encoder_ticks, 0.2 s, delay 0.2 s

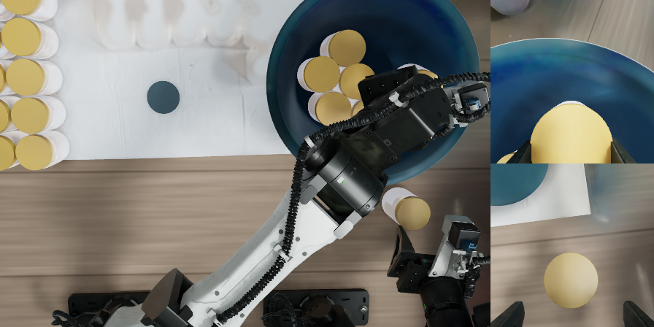R joints -57 58 43 -51 -25 -45, 183 -327 130, 56 -7 -83, -11 -99 1, 74. L joints -45 135 135 -47 14 21, 409 -277 189, 30 -63 -72, -93 -35 -8, 54. Camera 431 -17 855, -18 -3 -98, 0 -100 3
1401,2712,2538,1465,1760,1532,74,1541,3586,3585,1508,2211,2289,54

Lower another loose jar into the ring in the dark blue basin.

1401,2712,2538,1465,1760,1533,74,1540,3621,3579,1494,2196,2278,42
